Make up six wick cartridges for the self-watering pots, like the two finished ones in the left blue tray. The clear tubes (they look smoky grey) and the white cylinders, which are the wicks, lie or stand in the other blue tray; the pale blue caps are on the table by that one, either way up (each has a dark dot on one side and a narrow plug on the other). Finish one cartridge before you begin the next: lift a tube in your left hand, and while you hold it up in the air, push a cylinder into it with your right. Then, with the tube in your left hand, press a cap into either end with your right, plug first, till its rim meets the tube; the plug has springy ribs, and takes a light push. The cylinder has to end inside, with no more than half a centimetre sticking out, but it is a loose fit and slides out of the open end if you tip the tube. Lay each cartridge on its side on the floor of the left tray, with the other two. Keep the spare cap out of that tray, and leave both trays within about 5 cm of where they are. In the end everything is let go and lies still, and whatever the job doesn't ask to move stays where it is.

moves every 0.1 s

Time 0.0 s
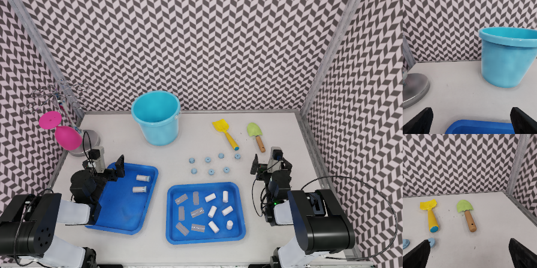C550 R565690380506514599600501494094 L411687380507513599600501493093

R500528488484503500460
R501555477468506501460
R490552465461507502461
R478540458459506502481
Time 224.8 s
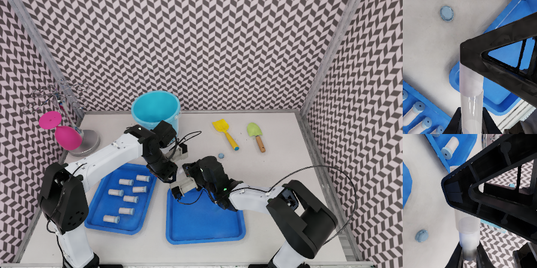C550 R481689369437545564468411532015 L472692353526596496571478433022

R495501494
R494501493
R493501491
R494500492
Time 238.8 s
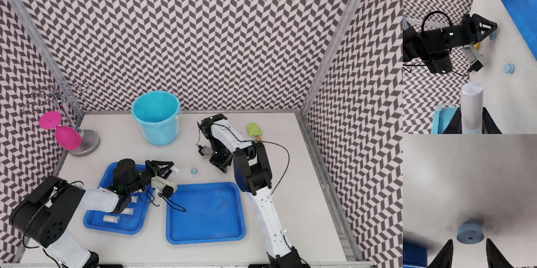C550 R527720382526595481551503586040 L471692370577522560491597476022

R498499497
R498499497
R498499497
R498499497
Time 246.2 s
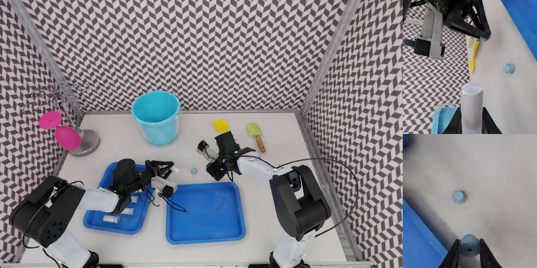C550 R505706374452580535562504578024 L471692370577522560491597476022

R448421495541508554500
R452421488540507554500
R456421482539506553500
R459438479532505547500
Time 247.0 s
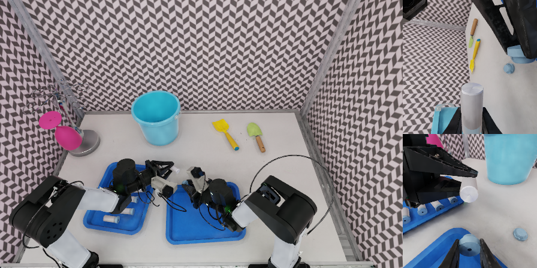C550 R482702357423528557562514577024 L471692370577522560491597476022

R487458514513504517500
R491459514511503514500
R492465509510502511500
R494472506508501509500
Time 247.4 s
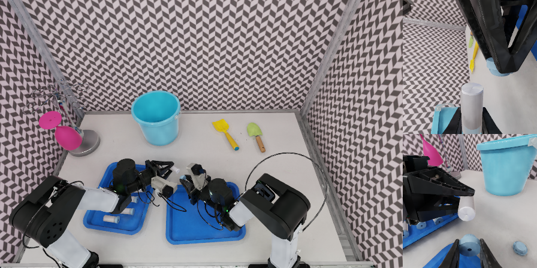C550 R480697361423518561563515576024 L471692370577522560491597476022

R495475504507501507500
R495477504506501507500
R495477504506500507500
R496478503506500506500
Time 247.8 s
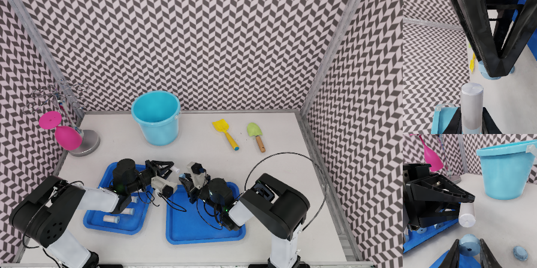C550 R479694361423515562563514576024 L471692370577522560491597476022

R497484502504500505500
R499490500503500503500
R499494500
R500497500
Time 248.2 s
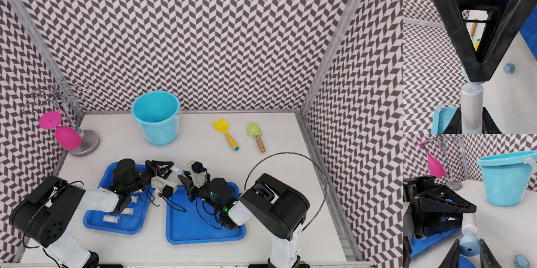C550 R478691362422510562563514577024 L471692370577522560491597476022

hold
hold
hold
L503500498504502503500
L506500496508504506500
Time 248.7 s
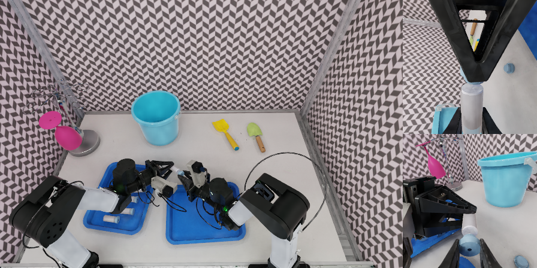C550 R478691362422510562563514577024 L471692370577522560490597476022

L507500495507505506500
L508500494505504504500
L509500494510505508500
L509499494516506512500
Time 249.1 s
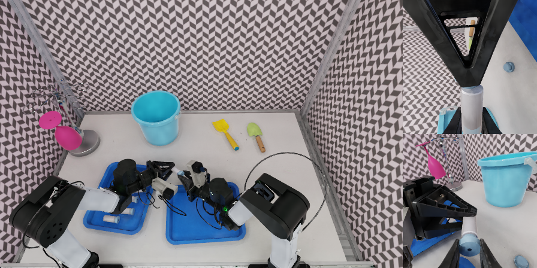C550 R478691362422510562563514577024 L473692369578523559483597485022

L507499495507504505500
L505499496495501496500
L505499496484499489500
L505498495478498484500
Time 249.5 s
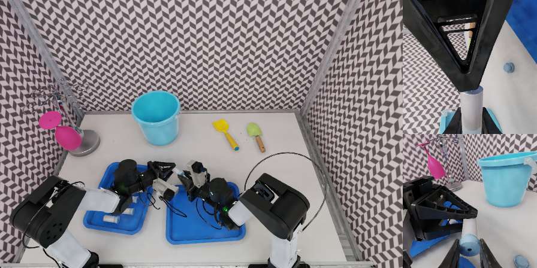C550 R478691362422510562563514577024 L473692369578523559484597483022

L506499494490501492500
L508498494503504502500
L509499493504504502500
L510500492501504499500
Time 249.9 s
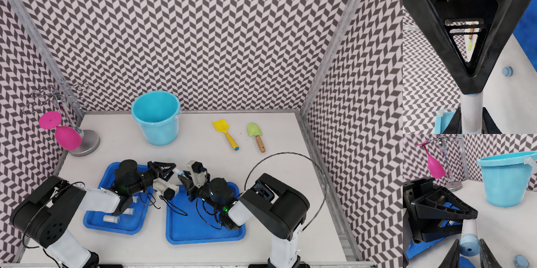C550 R478691362422510562563514577024 L474692368578523558487597479022

L510500492498502496500
L510500491496501494500
L509500491497501495500
R500498500 L509499491498502496500
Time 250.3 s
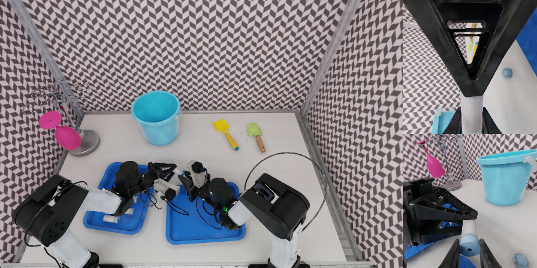C550 R479692362423511562563514576024 L474693368578522559490597477022

R499498499 L509498491498504497500
R499498499 L509498491499504497500
R499498499 L509498491499504497500
R499498499 L509498491499504498500
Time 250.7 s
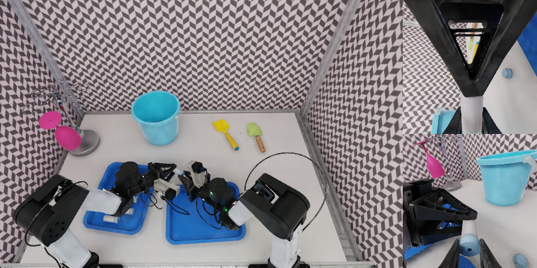C550 R479691362423511562563514576024 L474693368577522559491597477022

L509499492499504498500
L508499492499504499500
L507499493500504499500
L505499494500504499500
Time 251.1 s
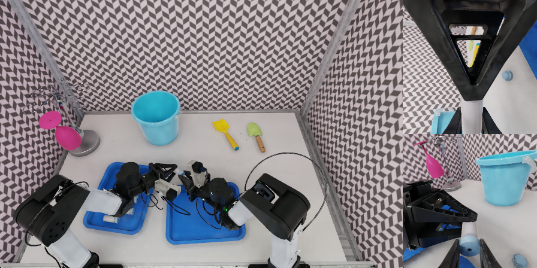C550 R479691362423511563564514576024 L475693368578521559491597476022

L505499494500504499500
L505499495500504499500
L505499495500504499500
L505499495500504499500
L505499495500504499500
